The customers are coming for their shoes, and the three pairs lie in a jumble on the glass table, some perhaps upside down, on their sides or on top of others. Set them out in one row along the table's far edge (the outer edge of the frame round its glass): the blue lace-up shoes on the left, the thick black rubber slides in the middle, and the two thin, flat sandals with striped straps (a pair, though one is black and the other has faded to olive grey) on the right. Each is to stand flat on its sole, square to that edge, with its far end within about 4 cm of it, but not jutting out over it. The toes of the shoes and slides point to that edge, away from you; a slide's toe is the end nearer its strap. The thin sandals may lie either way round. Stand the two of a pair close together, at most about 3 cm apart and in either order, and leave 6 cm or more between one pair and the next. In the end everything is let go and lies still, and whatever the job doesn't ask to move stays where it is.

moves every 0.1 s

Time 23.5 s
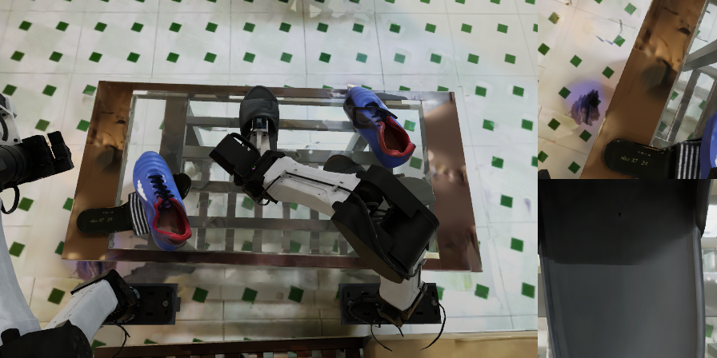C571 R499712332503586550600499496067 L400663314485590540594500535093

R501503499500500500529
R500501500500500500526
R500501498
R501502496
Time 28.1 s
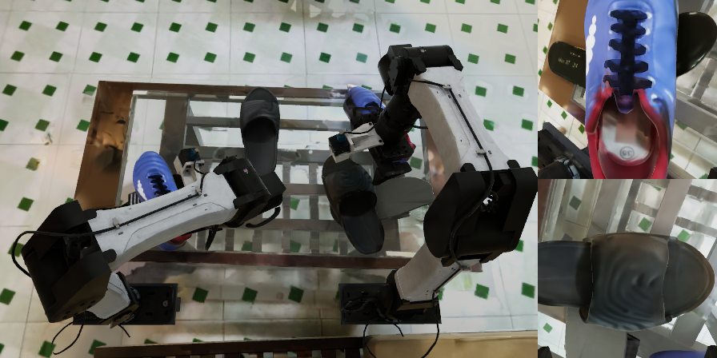C571 R553682320481594473469520593094 L459686295440579515578552534093

R499498494497501502500
R500499497
hold
hold
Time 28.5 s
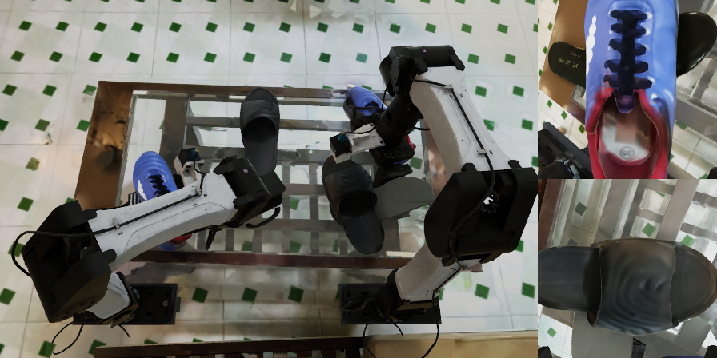C571 R552682318479593471470522593094 L459686295440579515578552534093

hold
hold
L496508501500499500500
L491516503
L489521504
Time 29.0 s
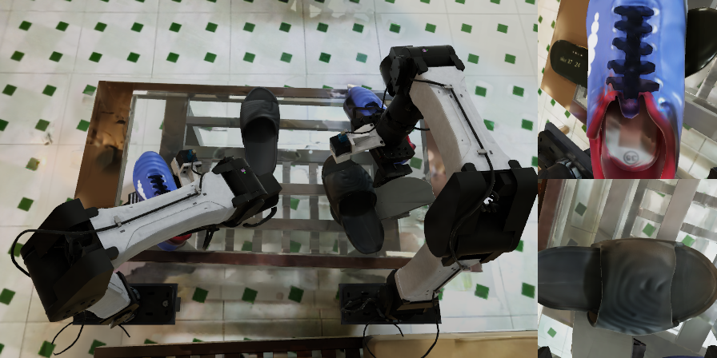C571 R552682318479593471470522593094 L456688295439578513577555534093

L491521507502499499500
L495518508504500497500
L495517509504501497500
L495516508504501497500
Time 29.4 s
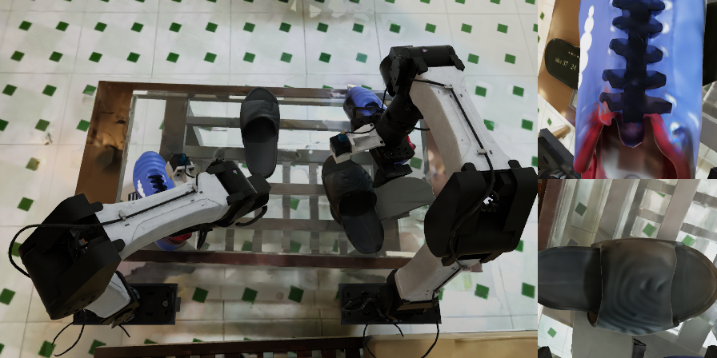C571 R552682318479593471470522593094 L452694295438577511576556534093

L495515509504501497500
L495514509504501497500
L495514509504502496500
L495513509504502497500
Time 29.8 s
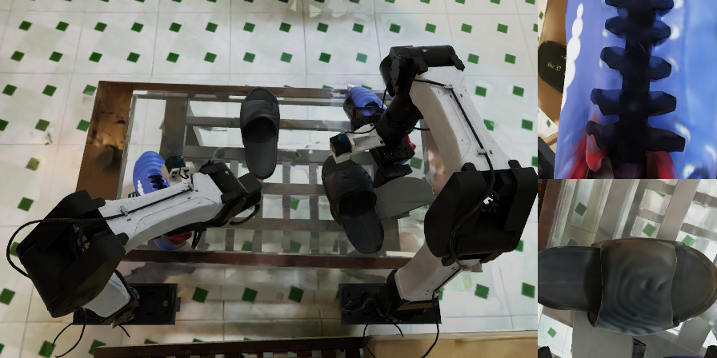C571 R552682318479593471470522593094 L448699296437577511575556534093

L495513509504502496500
L499507509505501496500
L502503508505501496500
L505499507505502496500
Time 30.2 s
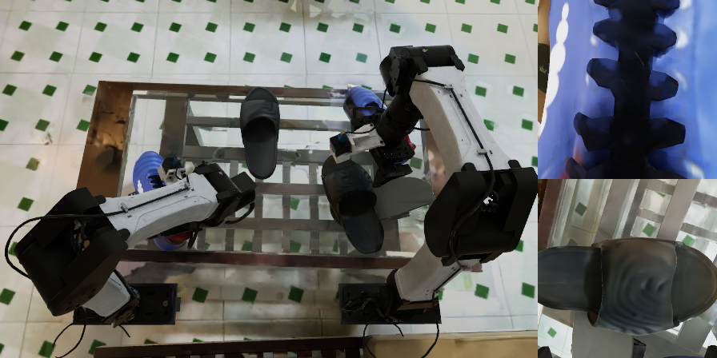C571 R552682318479593471470522593094 L447702297438577511576556534093

L504498506504501497500
L503498505504501497500
L503498504503501498500
L502499503502501499489
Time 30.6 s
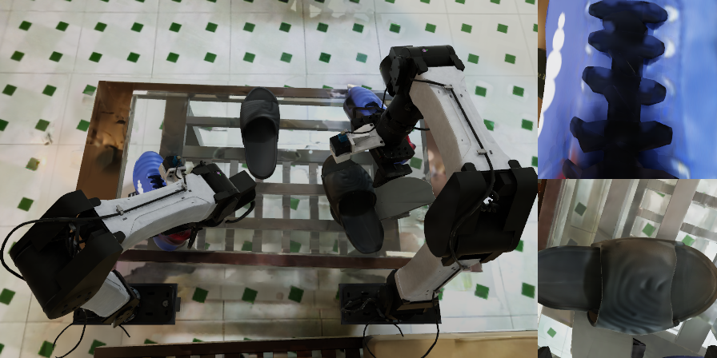C571 R552682319479593471470522593094 L447702298440579514577553535091

L501500501501500500489
L500500500500500500486
L500500500500500500492
L500500500500500500484
